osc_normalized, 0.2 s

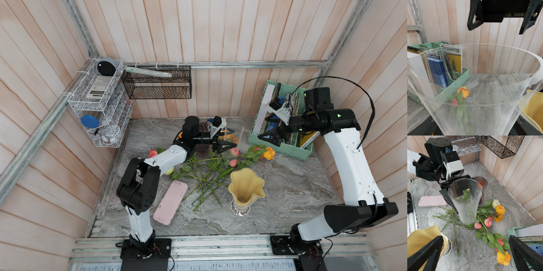R 327 -164 376, 40 71 -57, 88 -48 2, 92. L 356 -58 279, 0 -100 -4, -100 0 4, 69. Camera -130 68 895, 63 -1 -77, -2 -100 -1

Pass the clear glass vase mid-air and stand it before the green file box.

[0.005, 0.025, 0.007, -0.008, 0.010, 0.028, -1.00, 0.005, -0.039, -0.001, 0.000, -0.001, -0.046, -0.36]
